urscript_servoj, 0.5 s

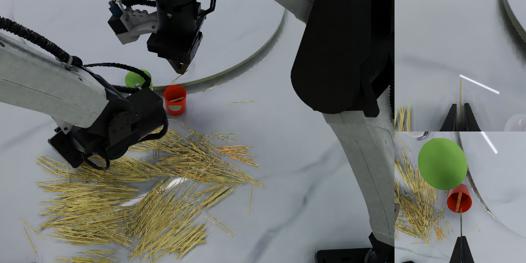R joints 42 135 133 -89 0 -28, 330 -8 119, -1 -2 -100, 94 -33 -1, 0. L joints -47 111 51 -41 -51 -103, 271 210 13, 49 61 -62, 77 -64 -1, 10. Camera -62 -12 531, 53 -4 -85, -5 -100 2
servoj([0.7384, 2.3508, 2.3169, -1.5573, 0.0022, -0.4891]) # right
rq_move(254) # right
servoj([-0.8238, 1.9306, 0.8973, -0.7186, -0.8888, -1.7891]) # left
rq_move(228) # left

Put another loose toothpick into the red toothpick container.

servoj([0.7576, 2.4168, 2.2795, -1.5250, 0.0378, -0.4677]) # right
rq_move(255) # right
servoj([-0.8219, 1.9133, 0.8981, -0.7289, -0.8647, -1.7789]) # left
rq_move(255) # left
